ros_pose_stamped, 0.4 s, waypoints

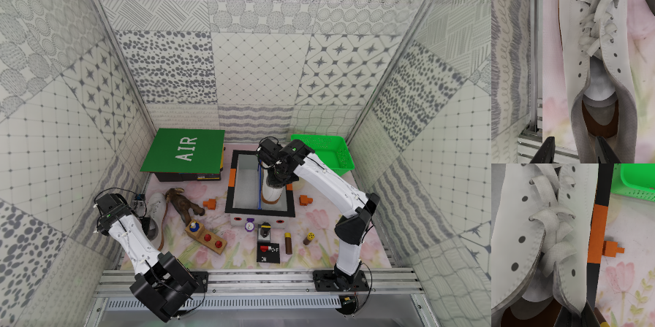R 308 -80 250, 37 -16 -92, 7 -98 19, 8. L 156 467 135, 25 21 -95, 6 -98 -21, 36. Camera -132 80 886, 63 -2 -77, -1 -100 2
right_pose: {position: {x: 0.3081, y: -0.0796, z: 0.2499}, orientation: {x: 0.977, y: 0.051, z: 0.184, w: 0.089}}
right_gripper: {position: 0.0084}
left_pose: {position: {x: 0.1557, y: 0.4671, z: 0.1352}, orientation: {x: -0.986, y: -0.014, z: -0.127, w: 0.107}}
left_gripper: {position: 0.0362}

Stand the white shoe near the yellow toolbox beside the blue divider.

right_pose: {position: {x: 0.3083, y: -0.0797, z: 0.2352}, orientation: {x: 0.976, y: 0.058, z: 0.182, w: 0.108}}
right_gripper: {position: 0.0000}
left_pose: {position: {x: 0.1559, y: 0.4673, z: 0.1354}, orientation: {x: -0.986, y: -0.014, z: -0.127, w: 0.107}}
left_gripper: {position: 0.0358}
